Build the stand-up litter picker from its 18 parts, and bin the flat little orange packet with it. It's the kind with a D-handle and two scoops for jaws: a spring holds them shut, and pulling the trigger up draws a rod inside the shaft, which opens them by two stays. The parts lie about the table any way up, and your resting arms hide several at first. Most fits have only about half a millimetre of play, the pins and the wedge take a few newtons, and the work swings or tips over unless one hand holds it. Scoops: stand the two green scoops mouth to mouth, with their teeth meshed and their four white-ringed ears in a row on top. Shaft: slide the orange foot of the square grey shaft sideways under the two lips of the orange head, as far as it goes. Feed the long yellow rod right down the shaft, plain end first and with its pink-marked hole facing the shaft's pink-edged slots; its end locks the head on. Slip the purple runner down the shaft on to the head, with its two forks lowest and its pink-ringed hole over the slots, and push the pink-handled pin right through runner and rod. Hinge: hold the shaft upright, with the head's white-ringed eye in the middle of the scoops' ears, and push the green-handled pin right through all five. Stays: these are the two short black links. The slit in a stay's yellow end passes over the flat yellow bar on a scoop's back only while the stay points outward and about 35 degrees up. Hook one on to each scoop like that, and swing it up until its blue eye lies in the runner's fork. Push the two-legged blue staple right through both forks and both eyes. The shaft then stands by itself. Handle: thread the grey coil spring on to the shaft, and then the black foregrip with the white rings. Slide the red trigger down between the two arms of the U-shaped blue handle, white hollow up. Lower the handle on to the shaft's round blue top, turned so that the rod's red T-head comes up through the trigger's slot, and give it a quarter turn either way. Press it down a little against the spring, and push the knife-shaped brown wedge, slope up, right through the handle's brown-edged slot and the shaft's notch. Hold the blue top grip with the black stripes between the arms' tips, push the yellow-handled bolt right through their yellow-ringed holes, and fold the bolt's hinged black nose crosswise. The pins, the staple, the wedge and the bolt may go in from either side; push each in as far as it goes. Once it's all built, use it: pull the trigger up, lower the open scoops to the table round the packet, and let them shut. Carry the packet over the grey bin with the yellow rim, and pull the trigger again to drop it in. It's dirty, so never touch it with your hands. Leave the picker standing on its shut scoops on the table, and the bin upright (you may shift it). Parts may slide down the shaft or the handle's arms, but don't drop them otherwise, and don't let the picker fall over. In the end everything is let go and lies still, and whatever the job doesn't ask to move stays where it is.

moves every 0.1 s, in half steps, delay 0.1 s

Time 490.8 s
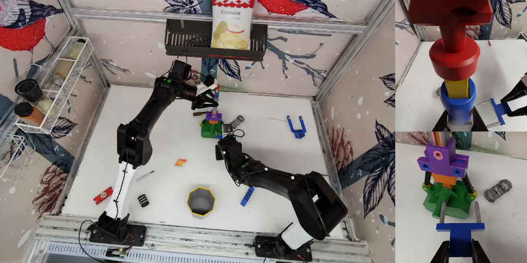C558 R528707370492555583599499511023 L523678397592539492491501400018

R469468511507540502490
R487474510507534502490
R493476510507530499490
R496476510507528499490
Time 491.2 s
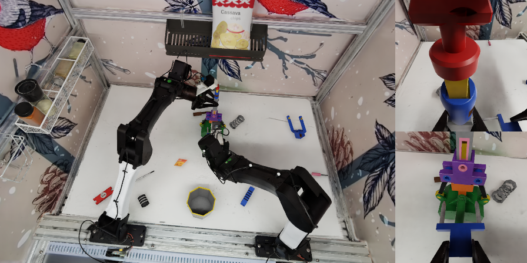C558 R520705370501555584600499499023 L523678397592539492491501400018

R491476511508524500490
R496476510507520502490
R505478514507516502490
R511480520508514500490
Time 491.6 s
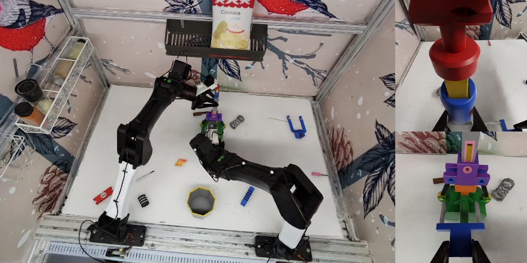C558 R518704370506555583600498494023 L523678397592539492491501400018

R511480526510512502490
R512480530510512502490
R512478533510510502490
R512474530510510502490
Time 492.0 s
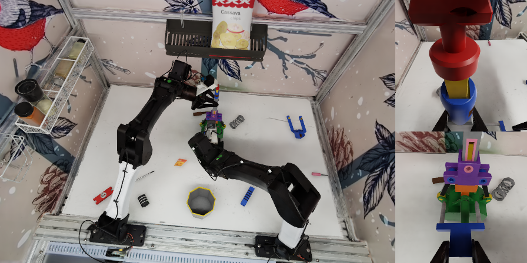C558 R517705372507555583600497493023 L523678397592539492491501400018

R511474526510510502490
R508476520510508502490
R508478517510508502490
R510478516510508502490
